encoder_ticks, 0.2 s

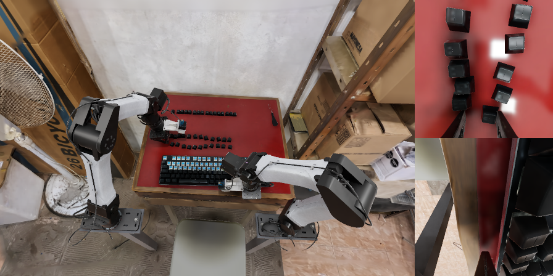R joints 54 80 36 -51 12 -35, 129 -192 19, 12 -19 -97, 99 0 12, 0. L joints -17 115 75 -46 13 71, 346 163 14, 0 -23 -97, -100 -2 0, 35. Camera -164 -16 843, 53 0 -85, 3 -100 2
2663,2960,2459,1466,2184,1646,0,1851,3354,2900,1528,2194,2854,35

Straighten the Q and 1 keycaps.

2663,2960,2459,1466,2184,1646,0,1854,3353,2901,1513,2199,2858,34
